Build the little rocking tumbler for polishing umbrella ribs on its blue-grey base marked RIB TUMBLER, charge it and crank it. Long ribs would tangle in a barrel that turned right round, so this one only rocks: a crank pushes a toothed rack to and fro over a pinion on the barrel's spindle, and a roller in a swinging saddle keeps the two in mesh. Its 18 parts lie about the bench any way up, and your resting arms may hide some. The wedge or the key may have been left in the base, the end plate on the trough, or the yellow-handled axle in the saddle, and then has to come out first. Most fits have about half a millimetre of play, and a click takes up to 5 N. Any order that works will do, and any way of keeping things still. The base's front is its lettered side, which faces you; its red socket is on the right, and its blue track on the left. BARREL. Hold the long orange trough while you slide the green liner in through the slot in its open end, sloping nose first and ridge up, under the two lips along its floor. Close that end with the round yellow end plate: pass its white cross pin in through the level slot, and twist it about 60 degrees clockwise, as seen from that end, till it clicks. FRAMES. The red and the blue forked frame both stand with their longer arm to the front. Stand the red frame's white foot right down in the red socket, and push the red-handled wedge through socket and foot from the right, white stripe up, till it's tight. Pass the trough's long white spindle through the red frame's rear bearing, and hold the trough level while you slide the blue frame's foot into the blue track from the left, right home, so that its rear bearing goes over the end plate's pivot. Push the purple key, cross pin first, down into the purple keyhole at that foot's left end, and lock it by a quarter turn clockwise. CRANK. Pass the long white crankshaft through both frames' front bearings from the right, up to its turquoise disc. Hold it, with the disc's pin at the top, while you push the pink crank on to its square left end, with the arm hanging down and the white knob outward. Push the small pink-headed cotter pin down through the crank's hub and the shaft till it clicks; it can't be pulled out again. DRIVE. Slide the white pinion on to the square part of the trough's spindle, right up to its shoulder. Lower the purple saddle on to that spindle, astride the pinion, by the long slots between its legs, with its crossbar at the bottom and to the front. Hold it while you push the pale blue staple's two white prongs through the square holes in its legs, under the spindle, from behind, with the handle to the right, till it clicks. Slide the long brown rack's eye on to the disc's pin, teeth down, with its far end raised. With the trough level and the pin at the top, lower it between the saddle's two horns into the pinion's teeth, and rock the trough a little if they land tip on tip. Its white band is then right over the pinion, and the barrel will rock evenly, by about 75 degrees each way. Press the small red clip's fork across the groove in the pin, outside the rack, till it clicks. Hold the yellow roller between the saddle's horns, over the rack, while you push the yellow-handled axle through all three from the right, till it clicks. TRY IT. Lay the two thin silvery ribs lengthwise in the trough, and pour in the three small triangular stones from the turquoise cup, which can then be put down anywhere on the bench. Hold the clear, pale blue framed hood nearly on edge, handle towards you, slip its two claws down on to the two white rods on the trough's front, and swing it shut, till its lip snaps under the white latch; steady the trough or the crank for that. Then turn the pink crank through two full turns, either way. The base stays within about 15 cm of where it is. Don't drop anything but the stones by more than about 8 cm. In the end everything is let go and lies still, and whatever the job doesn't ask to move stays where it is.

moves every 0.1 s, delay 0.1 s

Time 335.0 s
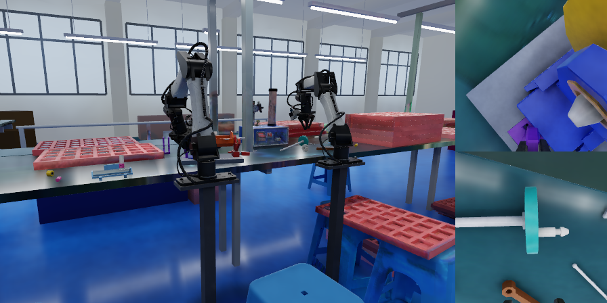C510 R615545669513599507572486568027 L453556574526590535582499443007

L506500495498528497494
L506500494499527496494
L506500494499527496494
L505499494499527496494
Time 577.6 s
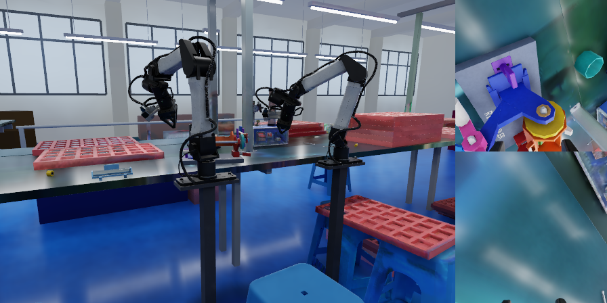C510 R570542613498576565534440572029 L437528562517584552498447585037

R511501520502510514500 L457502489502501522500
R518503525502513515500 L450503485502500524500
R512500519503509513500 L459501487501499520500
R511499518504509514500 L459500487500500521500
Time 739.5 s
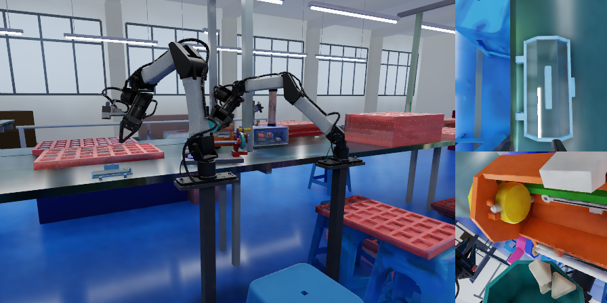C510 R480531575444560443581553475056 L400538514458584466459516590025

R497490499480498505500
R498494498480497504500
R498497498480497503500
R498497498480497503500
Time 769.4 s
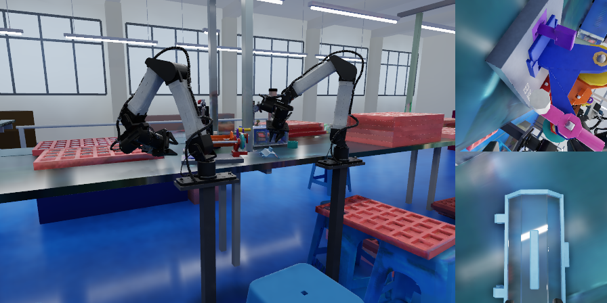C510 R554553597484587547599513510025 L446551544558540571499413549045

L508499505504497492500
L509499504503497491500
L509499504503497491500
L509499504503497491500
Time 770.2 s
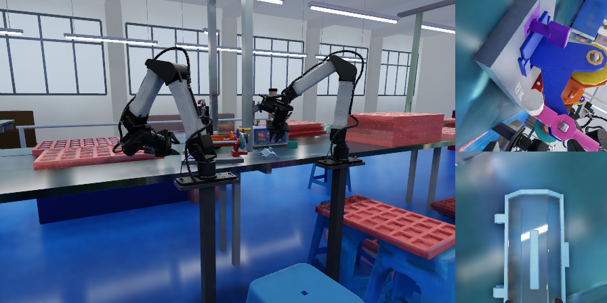C510 R554553597484587547599513510025 L448550546558534574493412546045

hold
hold
hold
R496508506 L503505507500499499500
R492515511500499502500 L505507514
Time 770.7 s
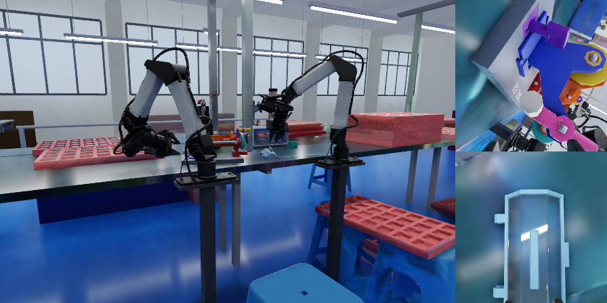C510 R554553597484587547599512510025 L448551546558533574491412546045

R491519513 L505508516501498500500
R491520513 L504507516
R492517511 L503505515502498502500
R492515511500499503500 L502502514502499503500
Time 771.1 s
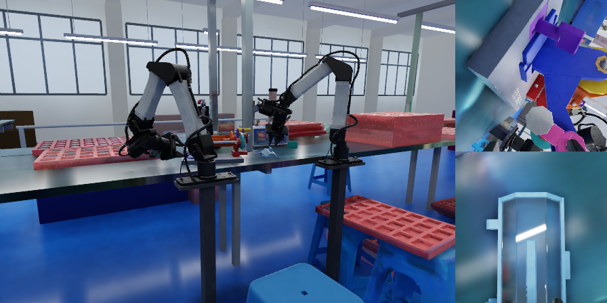C510 R553558599486587547599511510025 L453555550560532574487413548045

R493511509 L498498512503499505500
R493509507 L497497509503498505500
R494508506 L498496508503499505500
R496509506 L500495509504500506500
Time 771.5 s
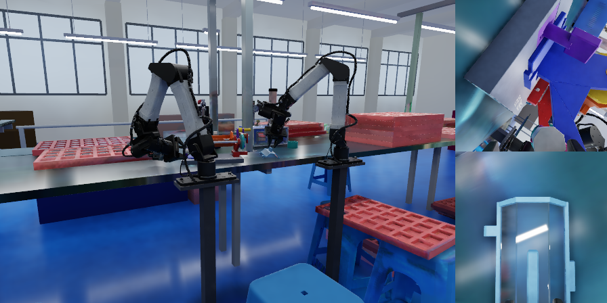C510 R552560601485587547599512510025 L454556552560532573486414549045

R497511506500500501500 L500494509504500506500
R497511506 L500494508504500506500
R497509505 L498493506504500506500
R498506504500501501500 L497493505504500506500
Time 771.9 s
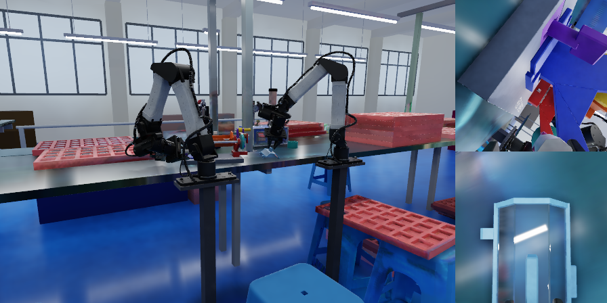C510 R553563602486588546599511510025 L456557553561532573487414549045

R498505504 L496492504504500506500
R498505503 L496492504504500506500
R498504503 L495492504504500506500
R498503503 L495492504504500506500
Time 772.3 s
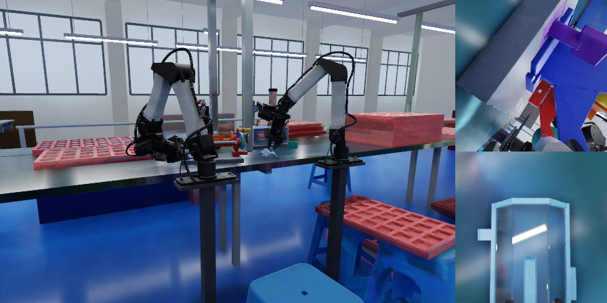C510 R553563602486588546599510510025 L457557554561533572487414550045

R498503503 L495492504504499506500
R498502502 L496493503504500505500
R499502501 L497496502502500503500
hold
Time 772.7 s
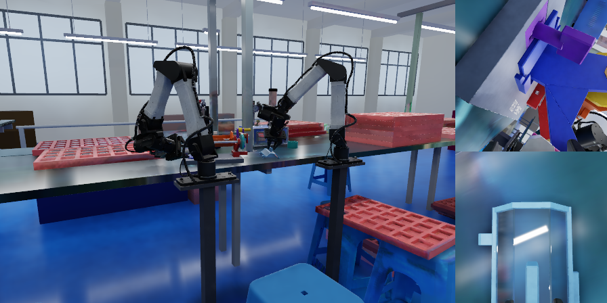C510 R552564603485587547599511509025 L456555554559533574491412547045

hold
hold
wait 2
R500500500500500500495 L497500503
R500500500500500500495 L496500505
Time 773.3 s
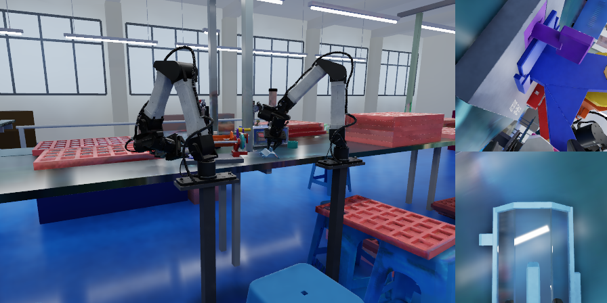C510 R552564603485587546599512509023 L456555554559533574491412547045

R500500500500500500490 L496500505
R500500500500500500490 L496500504
R500500500500500500491 L496501503500499500495
R500500500500500500494 L497501502500499499495
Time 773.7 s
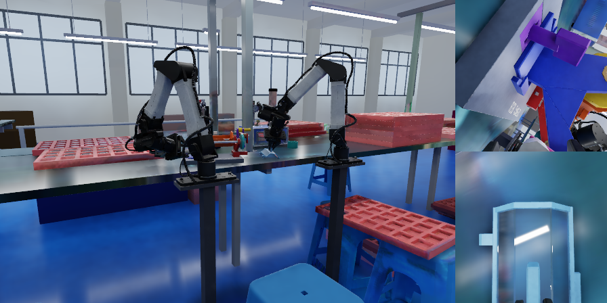C510 R552564603485587546599512509010 L455555555559533574492412546043

R500500500500500500495 L497501502500499499490
R500500500500500500495 L498500501500500499490
R500500500500500500495 L498501501500500499490
R500500500500500500495 L498501501500500499490
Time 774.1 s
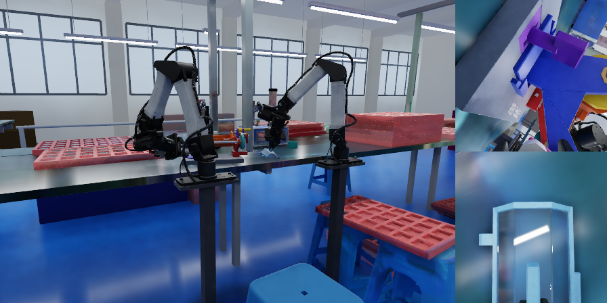C510 R552564603485587546599512509008 L455555555559533574492411546030

R500500500500500500505 L500502500499500498490
L501502499499500498490
L501501499499500499490
L501500499499500499491
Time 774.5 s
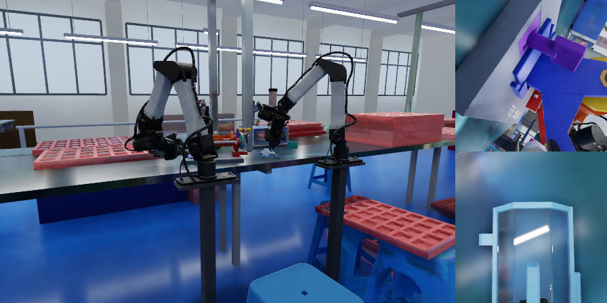C510 R552564603485587546599512509008 L455555556559533574492411546018

L501500499499500499495
L501500499499500499495
L501500499499500500495
L501500499499500499505
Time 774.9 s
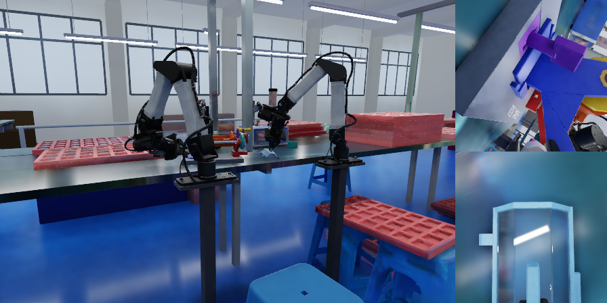C510 R552564603485587546599512509008 L455555556559533574492412546018

hold
hold
R504493498499500498490
R507487497499500497492
R507475497499499496493
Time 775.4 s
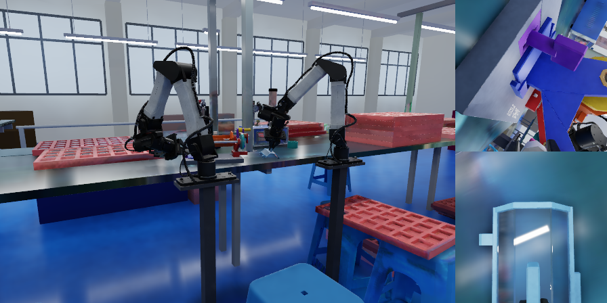C510 R552564603485587546599512509008 L455555556559533574491412546018

R507462497500498495493
R504443495503494494493
R498426494506490496493
R497416490509486496493
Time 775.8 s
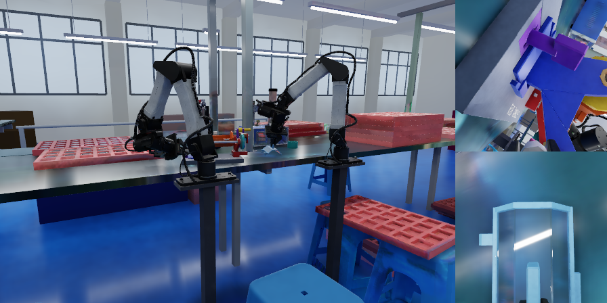C510 R553554602488589545599507512008 L455555555559533574491412546018

R500414487511484494493
R503420486514481492493
R505426487516480491493
R502438489518479492493
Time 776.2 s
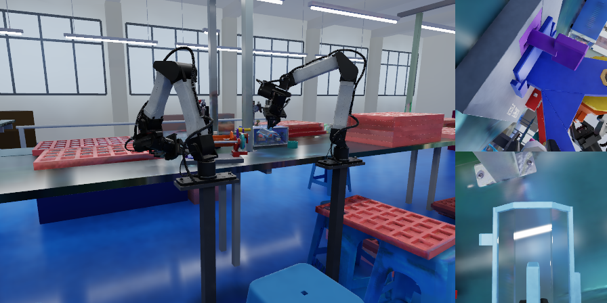C510 R549533598480584550595504531008 L455555555559533574491412546018

R497445491520479493493
R493454494521479494493
R489458495521480494493
R486460496522480495493
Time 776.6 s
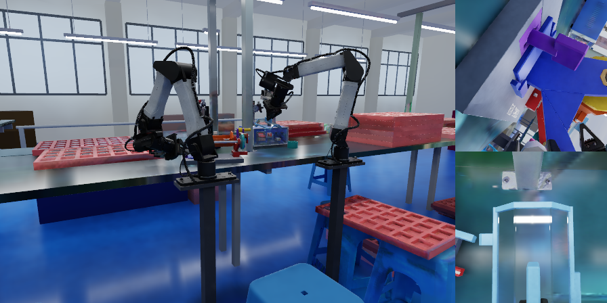C510 R547526594476580555585490551008 L455555555559533574491412546018

R481461496523481498493
R476462496523481500493
R475465496523481500493
R476469495524482499493
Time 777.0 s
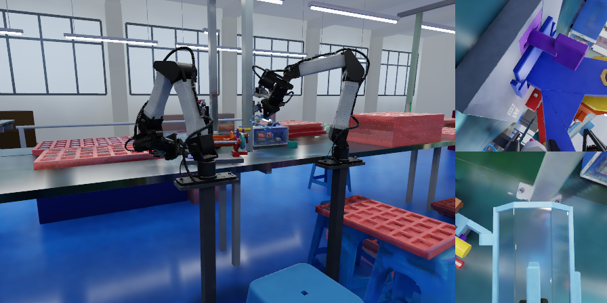C510 R541522591469573561571475566008 L455555555559533574491412546018

R476474494524483498493
R475475493524483497493
R473475493524484497493
R471476492524485497493
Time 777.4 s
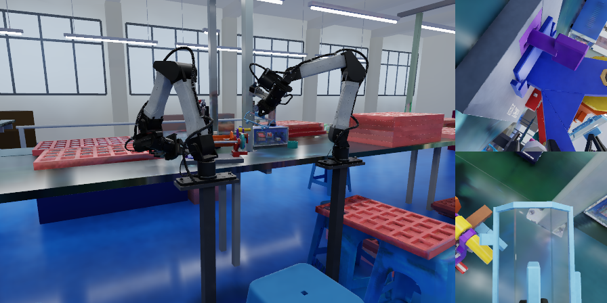C510 R535519588460564566554458573008 L455555555559533574491412546018

R470479491525486496493
R470480490525486496493
R469478490525487496493
R468476489525488497493
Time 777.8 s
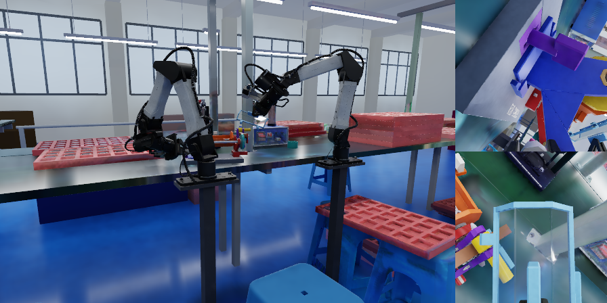C510 R527519585454554570536439571008 L455555555559533574491412546018

R467476488525489497493
R467476487525489497493
R468477487525490497493
R468477486526491497493
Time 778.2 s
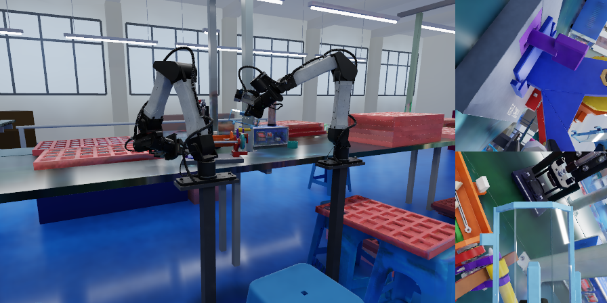C510 R517518581448544573519422560008 L455555555559533574491412546018

R468477484526492497493
R466477483525493496493
R465477482525494496493
R460474482523495497493
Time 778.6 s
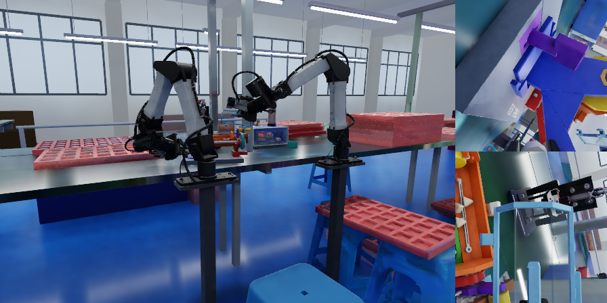C510 R507520576444534575500409541008 L455555555559533574491412546018

R455468482522495500493
R460462485517497505493
R461468487514498507493
R463475488511499508493
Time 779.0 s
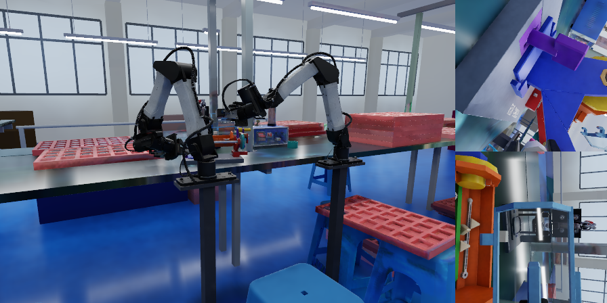C510 R496521573441525576488403523008 L455555555559533574491412546018

R469477489508500508493
R480483490504501509493
R488485491501501511493
R491481493500501512493
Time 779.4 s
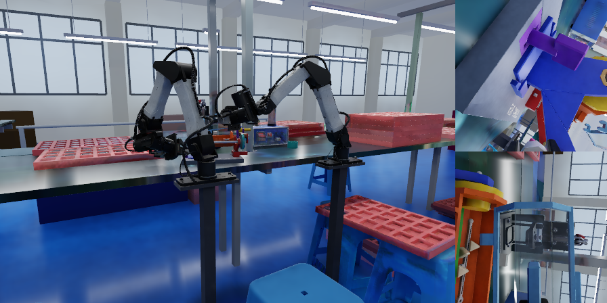C510 R489525571440522577485402516008 L455555555559533574491412546018

R492485493499502512493
R494489494499502511493
R495492494499502510493
R496493494499501509493
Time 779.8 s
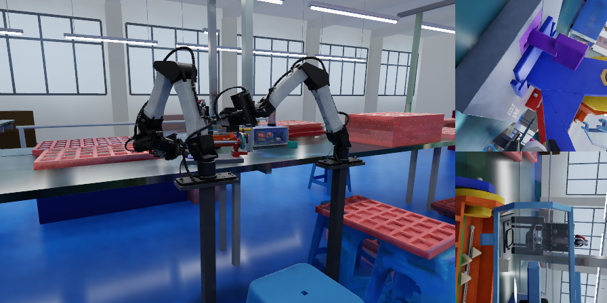C510 R488526571440520577488402516008 L455555555559533574491412546018

R498493494499501508493
R499494494499501507493
R499497494500501507493
R499499494500501506493
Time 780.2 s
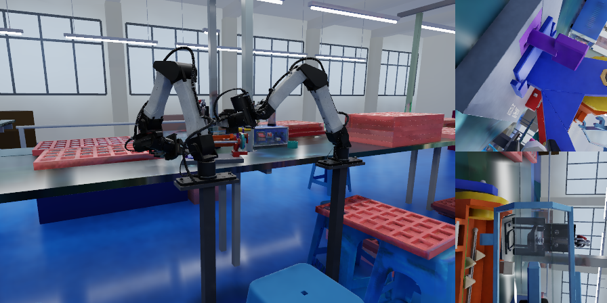C510 R488528571439520577489402516008 L455555555559533574491412546018

R499498494500501506493
R499493494500501506493
R499489494499501507493
R498488494499501507493
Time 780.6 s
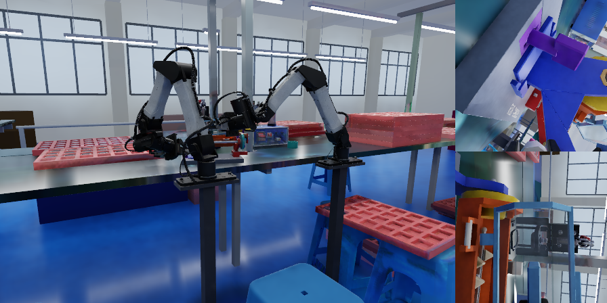C510 R488530571439520577488402516008 L455555555559533574491412546018

R499488494499501507493
R499488494499501507493
R499489495499501506493
R499491497499501505493
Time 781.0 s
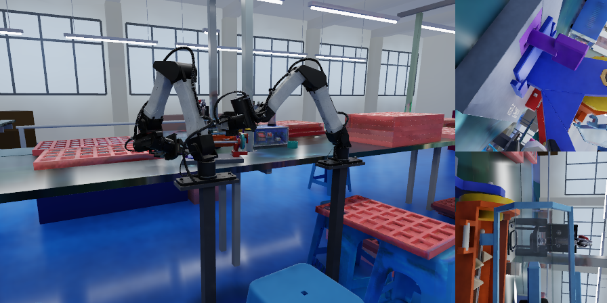C510 R488529570439519577491402516008 L455555555559533574491412546018

R499493500499502504493
R499494501499501503493
R499495500
R498496500
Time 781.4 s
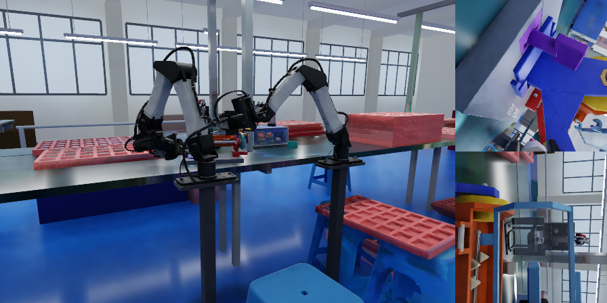C510 R488528570439517578493402516008 L455555555559533574491412546018

R498496500
R498496500
R498496500
R498497500
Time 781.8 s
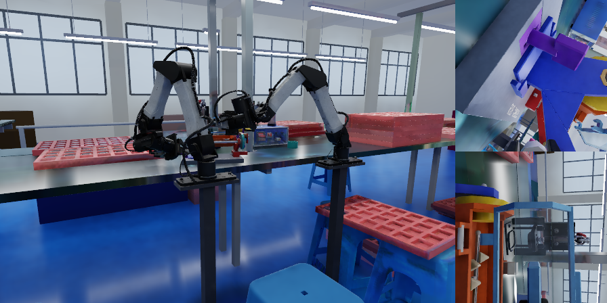C510 R488528570439517578493402517008 L455555555559533574491412546018

R498497500
R499498500
hold
hold
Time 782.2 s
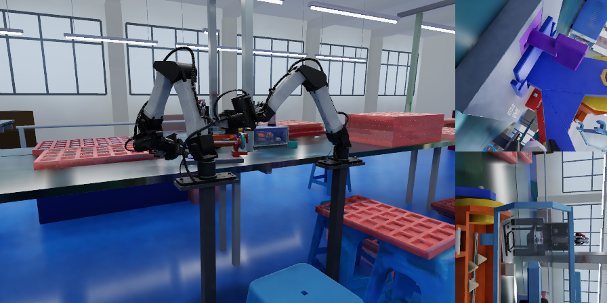C510 R488527570439517578494402517008 L455555555559533574491412546018

hold
R500501498503501501493
R501503496506501502493
R501506496507501502493
R502513495507501499493
R505518496507501496493
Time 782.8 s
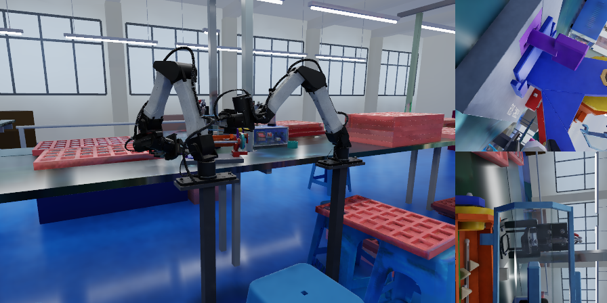C510 R486525569439511578501401514008 L455555555559533574491412546018

R506521497506501494493
R507523497506501493493
R507523498505500493493
R507522498505500493493
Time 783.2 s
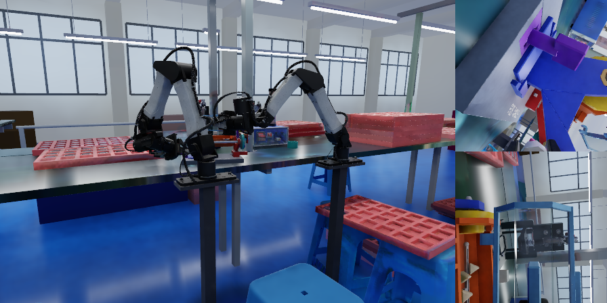C510 R486526568439508579502401512008 L455555555559533574491412546018

R507520499504500493493
R506518499504500493493
R506518499503500493493
R506519499503500493493
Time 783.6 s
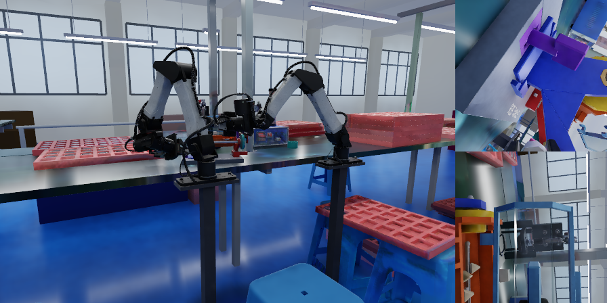C510 R487527568439508579501401511008 L455555555559533574491412546018

R505517499503500493493
R504512500502500495493
R502504500
hold
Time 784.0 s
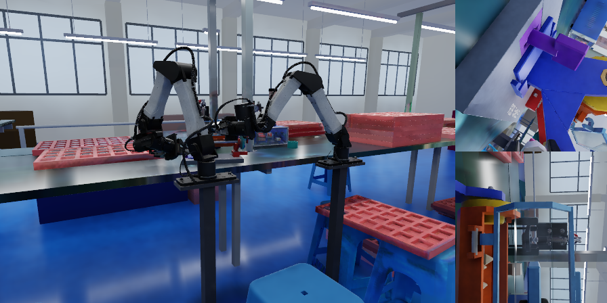C510 R488532567440509579495400508008 L455555555559533574491412546018

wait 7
R500500500
R500501500
R500503499
R500505498
R500507499
R499509501
R500510502
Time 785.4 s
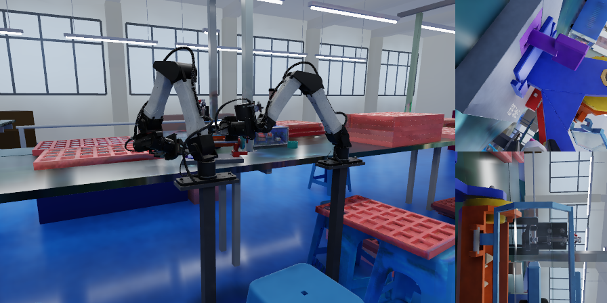C510 R488532567440509579495400508008 L455555555559533574491412546018

R500511501
R501510501
R501509501
R501507501
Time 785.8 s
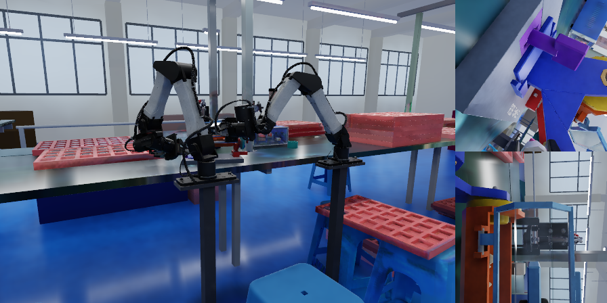C510 R488533567440509579495400508008 L455555555559533574491412546018

R500505502
R500505502
R500504501
R500504501
R500504502
R500504501
R500504501
R500504501
R500503501
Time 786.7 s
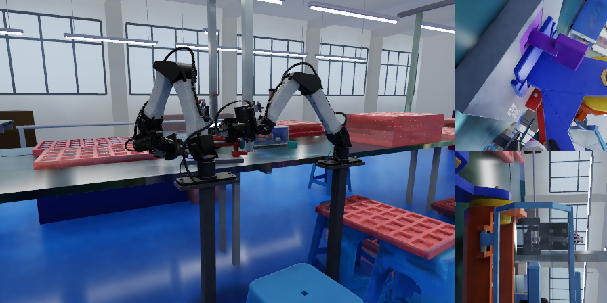C510 R488534567440509579495400508008 L455555555559533574491412547018

R500502501
R500502501
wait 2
R500503500
R500503500
